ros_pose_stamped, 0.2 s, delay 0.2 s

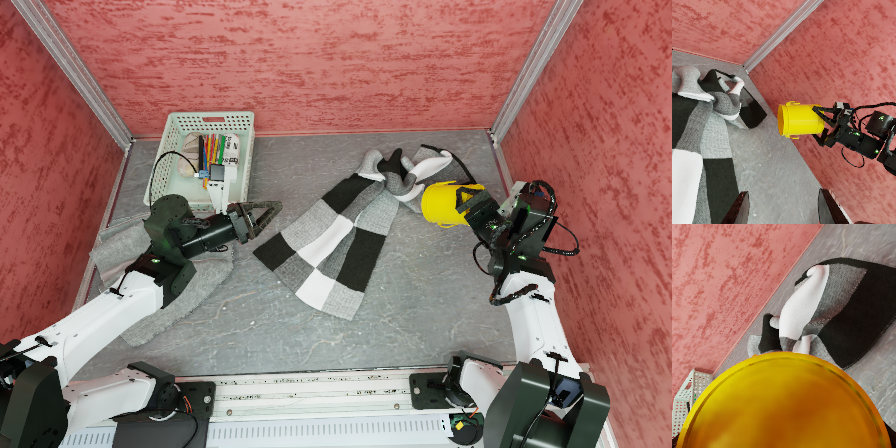R 349 -355 196, 88 11 -46, -30 -62 -72, 90. L 310 62 268, 48 -87 -10, -58 -40 71, 40. Camera -83 -43 868, 51 -2 -86, -4 -100 0
right_pose: {position: {x: 0.3487, y: -0.3550, z: 0.1956}, orientation: {x: -0.783, y: 0.344, z: -0.444, w: 0.268}}
right_gripper: {position: 0.0897}
left_pose: {position: {x: 0.3099, y: 0.0624, z: 0.2684}, orientation: {x: 0.734, y: -0.099, z: 0.401, w: 0.538}}
left_gripper: {position: 0.0402}

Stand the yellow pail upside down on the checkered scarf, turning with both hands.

right_pose: {position: {x: 0.2824, y: -0.4286, z: 0.1569}, orientation: {x: -0.883, y: 0.309, z: -0.352, w: 0.026}}
right_gripper: {position: 0.0837}
left_pose: {position: {x: 0.3142, y: 0.1067, z: 0.2318}, orientation: {x: 0.795, y: -0.138, z: 0.484, w: 0.339}}
left_gripper: {position: 0.0429}
